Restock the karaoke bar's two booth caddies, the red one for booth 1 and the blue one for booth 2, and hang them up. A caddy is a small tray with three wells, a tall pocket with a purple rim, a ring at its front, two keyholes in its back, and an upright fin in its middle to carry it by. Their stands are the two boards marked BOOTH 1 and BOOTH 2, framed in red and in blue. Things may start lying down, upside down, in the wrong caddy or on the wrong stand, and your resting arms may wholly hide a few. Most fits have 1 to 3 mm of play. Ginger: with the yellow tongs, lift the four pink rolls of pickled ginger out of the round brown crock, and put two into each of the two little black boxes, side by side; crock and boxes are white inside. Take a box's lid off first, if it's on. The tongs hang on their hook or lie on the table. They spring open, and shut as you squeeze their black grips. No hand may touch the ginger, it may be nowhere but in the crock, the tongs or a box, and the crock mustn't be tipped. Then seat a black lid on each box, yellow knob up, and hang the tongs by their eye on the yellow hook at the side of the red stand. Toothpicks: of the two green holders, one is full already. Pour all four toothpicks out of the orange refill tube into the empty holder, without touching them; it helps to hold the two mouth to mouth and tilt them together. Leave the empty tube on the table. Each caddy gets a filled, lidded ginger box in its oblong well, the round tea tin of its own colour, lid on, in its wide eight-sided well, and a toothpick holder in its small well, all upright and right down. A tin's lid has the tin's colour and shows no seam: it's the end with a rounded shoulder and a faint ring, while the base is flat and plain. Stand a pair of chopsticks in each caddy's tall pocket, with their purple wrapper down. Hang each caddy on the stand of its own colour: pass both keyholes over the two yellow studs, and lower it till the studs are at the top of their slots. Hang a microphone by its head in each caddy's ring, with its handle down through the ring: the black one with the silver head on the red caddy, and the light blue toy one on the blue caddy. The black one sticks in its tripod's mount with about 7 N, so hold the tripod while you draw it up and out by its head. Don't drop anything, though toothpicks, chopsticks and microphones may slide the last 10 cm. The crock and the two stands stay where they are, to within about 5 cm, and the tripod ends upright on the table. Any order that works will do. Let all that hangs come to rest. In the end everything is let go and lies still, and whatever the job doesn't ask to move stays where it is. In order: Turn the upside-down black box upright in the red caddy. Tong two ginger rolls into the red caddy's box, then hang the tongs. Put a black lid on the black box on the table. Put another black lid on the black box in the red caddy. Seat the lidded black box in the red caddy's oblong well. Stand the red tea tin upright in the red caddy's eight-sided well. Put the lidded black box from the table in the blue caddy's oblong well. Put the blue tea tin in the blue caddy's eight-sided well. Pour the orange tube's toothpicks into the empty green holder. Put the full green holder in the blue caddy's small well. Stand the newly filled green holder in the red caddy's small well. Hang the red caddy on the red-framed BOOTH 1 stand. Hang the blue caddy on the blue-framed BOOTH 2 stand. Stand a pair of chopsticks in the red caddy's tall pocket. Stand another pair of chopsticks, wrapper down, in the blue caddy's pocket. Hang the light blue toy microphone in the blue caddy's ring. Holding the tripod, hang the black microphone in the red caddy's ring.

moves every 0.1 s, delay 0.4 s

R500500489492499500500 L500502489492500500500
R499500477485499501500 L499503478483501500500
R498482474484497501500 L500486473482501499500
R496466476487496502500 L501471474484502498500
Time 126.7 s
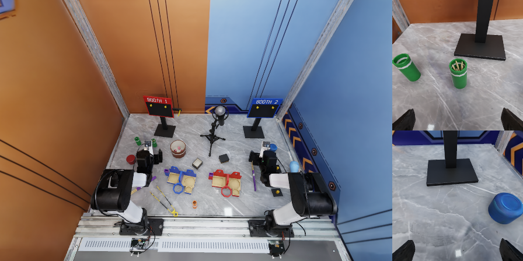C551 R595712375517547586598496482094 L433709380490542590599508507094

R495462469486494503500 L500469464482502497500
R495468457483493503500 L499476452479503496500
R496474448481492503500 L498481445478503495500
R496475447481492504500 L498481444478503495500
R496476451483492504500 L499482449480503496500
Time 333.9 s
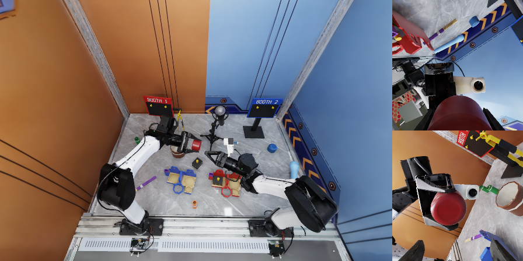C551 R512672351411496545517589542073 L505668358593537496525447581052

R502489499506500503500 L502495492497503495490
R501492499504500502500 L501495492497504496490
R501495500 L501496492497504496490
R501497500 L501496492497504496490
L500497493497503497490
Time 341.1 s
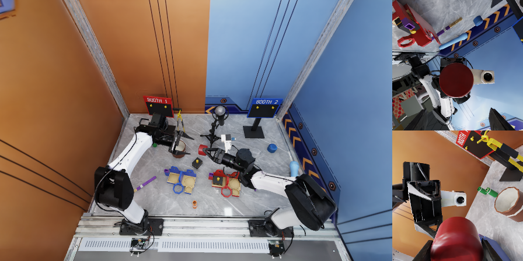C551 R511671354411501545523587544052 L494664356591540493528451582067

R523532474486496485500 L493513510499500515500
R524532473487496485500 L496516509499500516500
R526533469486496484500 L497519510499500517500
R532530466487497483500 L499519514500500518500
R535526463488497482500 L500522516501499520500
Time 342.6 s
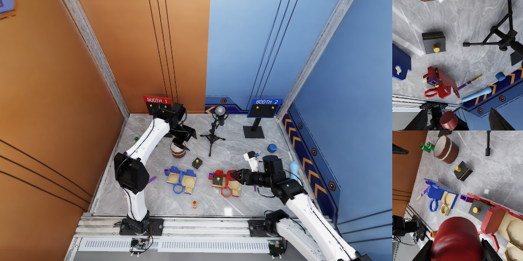C551 R545686328428558539569568524052 L496677367548588502555468577067

R510521501491501484500 L500544499502496522500
R506514501493501488500 L498536499501497518500
R505515503493501487500 L501537497500498518500
R504519504491501486500 L499536497500498517500
R503514503492501489500 L495530499500498515500
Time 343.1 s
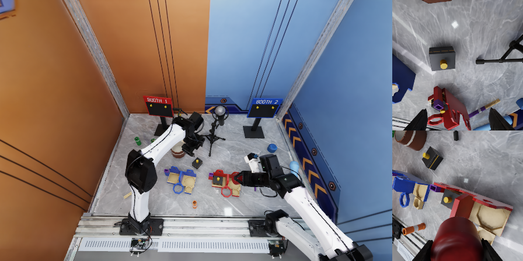C551 R552694327444576533583554517052 L501691365525597507560479577067

R503515503492501489500 L494530499500498515500
R503515503493501489500 L494528498500499515500
R501511502493501492500 L494524499500499513500
R501511502493502492500 L493524499500499513500
R501509502494502492500 L492522500500499513500
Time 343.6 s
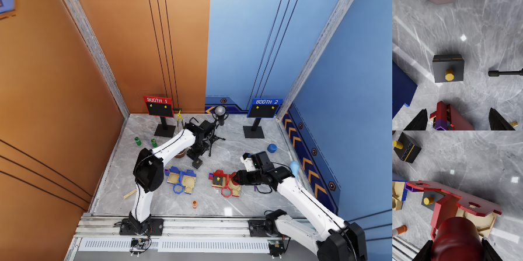C551 R553701329456586527590541514052 L504700362510599508563487577067

R500509501494502493500 L492521500499499512500
R501509500494502493500 L493521500499499511500
R502508500494502493500 L494518499499499510500
R501508500494502494500 L494516500499500510500
R500508499494501494500 L494513500499500509500
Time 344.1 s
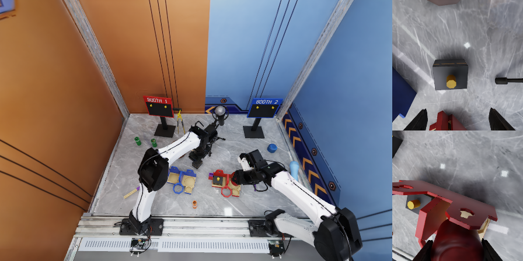C551 R553706331465591522594532513052 L505705362501600510564492577067

R500509497493501494500 L494512500499500508500
R500507497494501495500 L493509500499499507500
R501504497495502496500 L493508500499499507500
R501502497496502497500 L493508500499500507500
R501501497496502498500 L493508500499500507500
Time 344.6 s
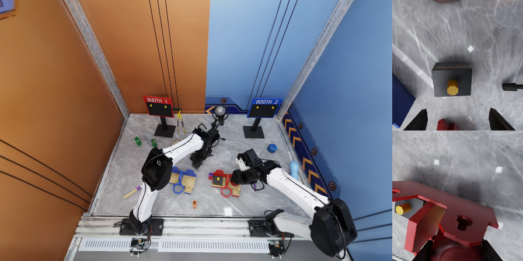C551 R552709331471594519595527512052 L505709361496599510564495577067

R501501497495501498500 L493507499499500506500
R501501497495501498500 L494504499499500504500
R502502496496501498500 L497501499
R503502494496501498500 L499499500
R502502494497501499500
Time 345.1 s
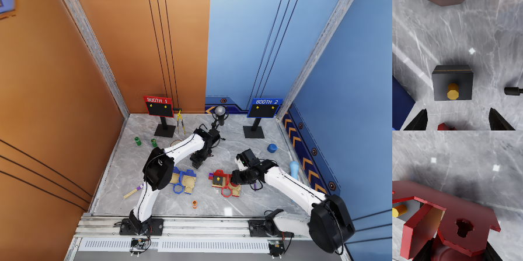C551 R552710332473595518596525512052 L504711362493599509564497577067

R501501496
hold
hold
hold
hold
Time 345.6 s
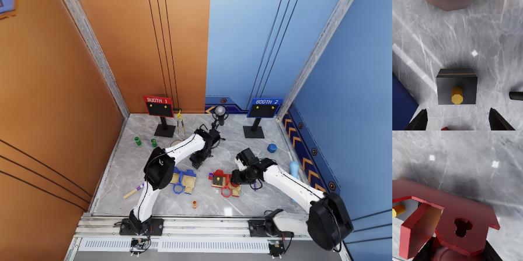C551 R552710331475596515597524510052 L503711361490599509564499577067

R500490499
R501480498499500500500
R499483502501500500500
R498490505503500501500
R500503501
R500507499
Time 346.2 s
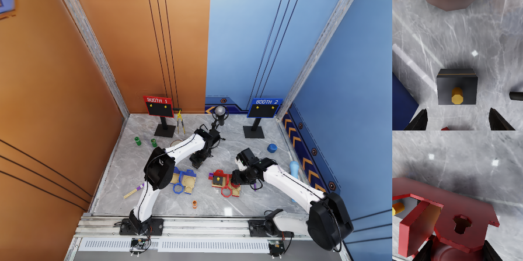C551 R553709330475596514597524509052 L503711361490599509564500577067

R501510499
R501509498
R502509498500500500500
R503509498
R503511498
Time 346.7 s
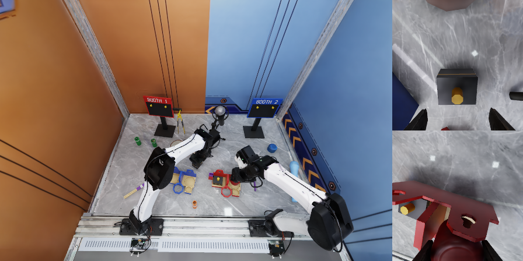C551 R552707332474596515597524510052 L503711361490599509564500577067

R503510498
R503507499
R502505500
R502505499
R502505499
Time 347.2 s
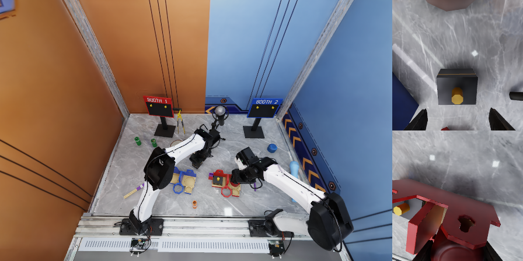C551 R552709331475596514597524510052 L503711361490599509564500577067

R503505499
R502504499
R501502500
hold
hold
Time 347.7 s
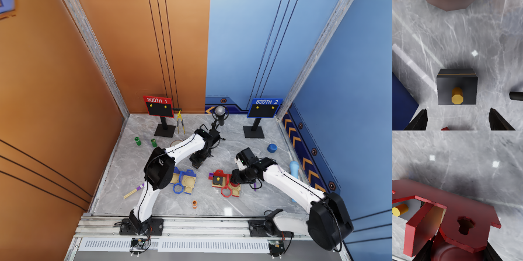C551 R552710331475596515597524510052 L503711361490599509564500577067

hold
hold
hold
R501503502
R501508505
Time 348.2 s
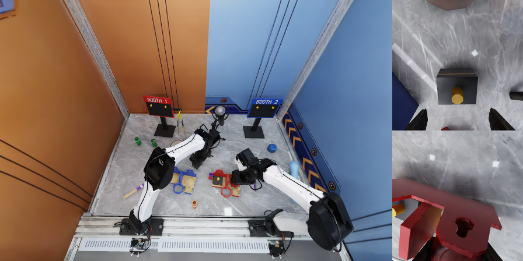C551 R552711331475596515597524510052 L503711361490599509564500577067

R501510504
R501511503
R500510501
R501509501
R501508502499499499500
R503507502
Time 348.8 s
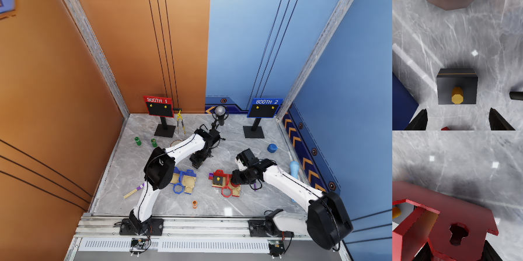C551 R553712332475595515597524510052 L503711361490599509564500577067

R504507502
R504506502
R504506501499500498500
R503505501499501498500
R502505500500501497500
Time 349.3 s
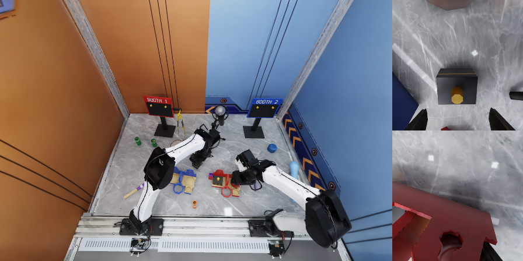C551 R554715332475596515597524511052 L503711361490599509564500577067

R501505500500501496500
R501505500500501495500
R501505500501501495500
R501505500501502494500
R501506500501502494500
R502506500501502494500
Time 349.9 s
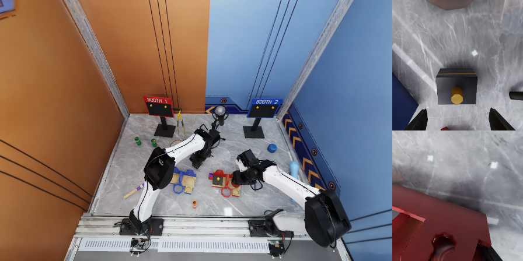C551 R555715332476596516597523511052 L503711361490599509564499577067

R502505500500502494500
R502506500500502494500
R502505500501502494500
R502505501501502493500
R502505501501503493500
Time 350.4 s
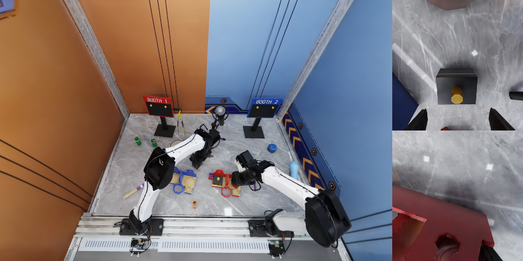C551 R554716332480596517598519512052 L503711361490599509564499577067

R502505501501503493500
R502505501500503494500
R501506500500502494500
R500506500500501494500
R501505500499501495500
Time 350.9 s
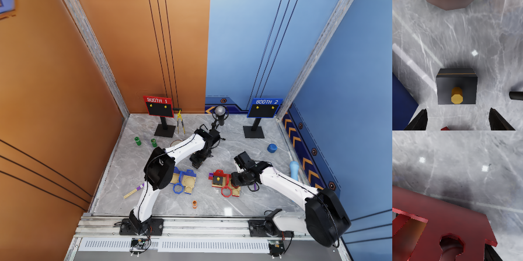C551 R554716332484597519598514512052 L503711361490599509564499577067

R501505500499502496500
R502505500499502497500
R502504500499502497500
R502504500499502497500
R502503500499502497500
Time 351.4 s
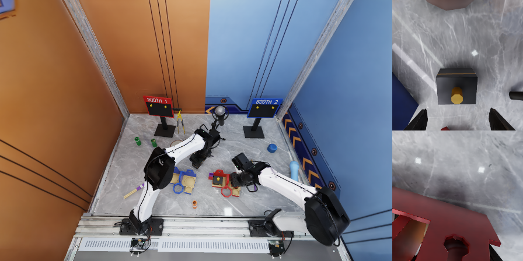C551 R554716332487597521599510513052 L503711361490599509564499577067

hold
hold
hold
hold
hold
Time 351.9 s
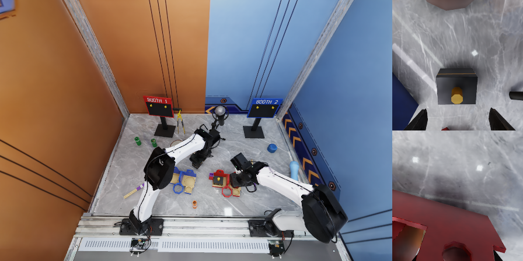C551 R554718332490597520599508511052 L503711361490599509564499577067

hold
hold
hold
hold
hold
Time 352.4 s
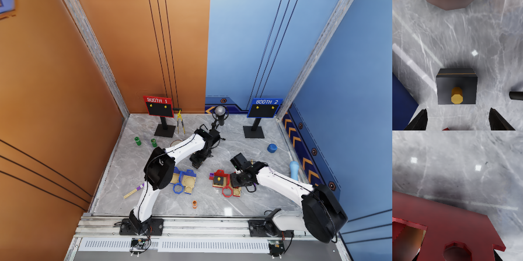C551 R554718332491598520599507510052 L503711361490599509564499577067

R499500500500499501514
R499500500500499501508
hold
hold
hold
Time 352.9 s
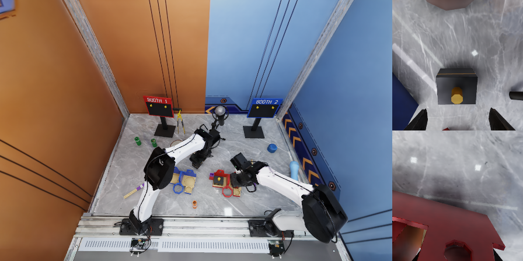C551 R554718332491598520599507510054 L503711361490599509564499577067

hold
hold
hold
hold
hold
hold
